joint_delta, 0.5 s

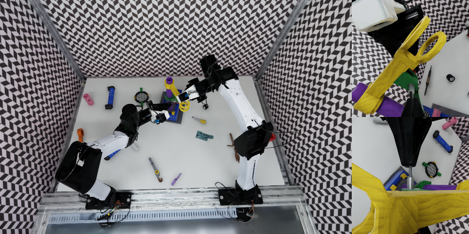R joints 21 116 124 -71 -35 -100, 404 -49 255, 13 65 -75, 74 43 51, 15. L joints -25 92 44 49 36 49, 365 24 250, 48 -87 3, -55 -33 -76, 3. Camera -92 19 943, 49 -3 -87, -3 -100 2

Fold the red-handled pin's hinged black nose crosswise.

R498503509491505504485 L501502496470503524497
